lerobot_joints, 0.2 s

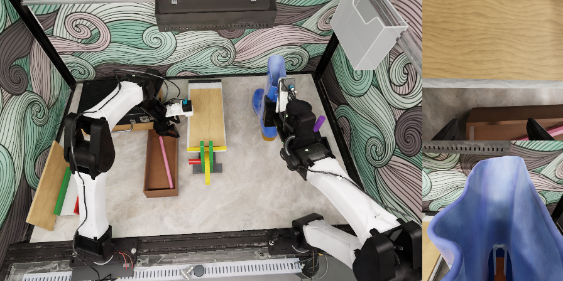R joints 16 61 41 6 14 2, 368 -239 276, 97 3 -22, 3 -100 2, 50. L joints -20 126 108 -66 29 69, 399 80 99, -8 -49 -87, -100 0 8, 65. Camera -124 -23 853, 52 -2 -85, -5 -100 -1
{"right_j1.pos": 15.7, "right_j2.pos": 60.9, "right_j3.pos": 41.1, "right_j4.pos": 6.1, "right_j5.pos": 13.9, "right_j6.pos": 1.8, "right_grip.pos": 54, "left_j1.pos": -20.3, "left_j2.pos": 126.5, "left_j3.pos": 107.7, "left_j4.pos": -65.9, "left_j5.pos": 28.9, "left_j6.pos": 68.7, "left_grip.pos": 70}

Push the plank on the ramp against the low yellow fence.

{"right_j1.pos": 15.6, "right_j2.pos": 60.9, "right_j3.pos": 41.1, "right_j4.pos": 8.4, "right_j5.pos": 13.8, "right_j6.pos": 1.8, "right_grip.pos": 12, "left_j1.pos": -17.9, "left_j2.pos": 113.7, "left_j3.pos": 89.2, "left_j4.pos": -54.2, "left_j5.pos": 39.7, "left_j6.pos": 70.8, "left_grip.pos": 70}
